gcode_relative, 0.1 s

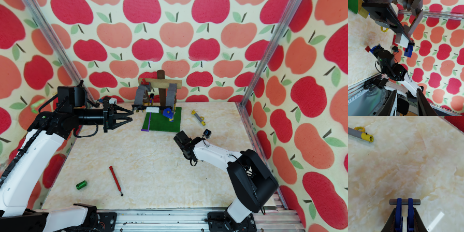R 316 -210 78, 50 -48 -73, -65 -76 5, 21. L 294 115 379, 28 -90 -32, 21 -27 94, 29. Camera -59 -56 798, 65 0 -76, 0 -100 0

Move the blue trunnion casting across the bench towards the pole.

T1 G91 G1 X-8.3 Y11.1 Z-0.6 A-0.2 B-0.3 C4.1 S0.0
T2 G91 G1 X0.0 Y0.0 Z0.0 A0.0 B0.0 C0.0 S28.3
